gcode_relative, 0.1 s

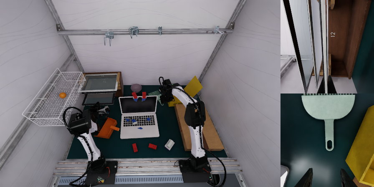R 479 -165 86, 24 8 -97, 39 -92 2, 43. L 450 409 115, 100 1 3, 3 0 -100, 5. Camera -134 52 890, 66 0 -75, -1 -100 0

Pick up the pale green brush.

T1 G91 G1 X12.2 Y4.9 Z-5.9 A-0.2 B-0.5 C0.2 S42.8
T2 G91 G1 X0.0 Y0.0 Z0.0 A0.0 B0.0 C0.0 S0.1
